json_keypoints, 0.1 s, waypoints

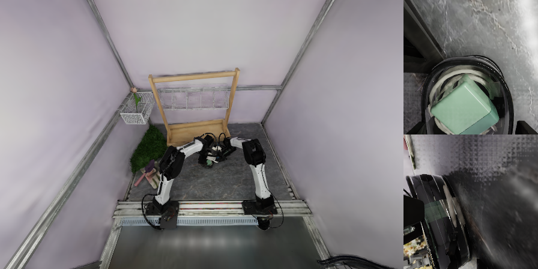R 326 -48 16, -39 78 -49, 18 -46 -87, 15. L 311 21 43, -6 -19 -98, -94 34 -1, 71. Camera -103 50 884, 63 1 -78, -1 -100 -1
{"right": {"points": [372.1, -141.6, 74.6, 322.5, -40.0, 31.0, 328.9, -55.8, 0.7]}, "left": {"points": [318.6, 44.8, 160.7, 268.6, 36.9, 42.8, 353.7, 6.0, 43.6]}}

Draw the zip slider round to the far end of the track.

{"right": {"points": [363.0, -184.4, 96.4, 322.5, -79.6, 50.9, 328.4, -96.2, 20.8]}, "left": {"points": [317.7, 44.3, 162.7, 258.7, 40.0, 45.3, 359.6, 2.9, 45.2]}}
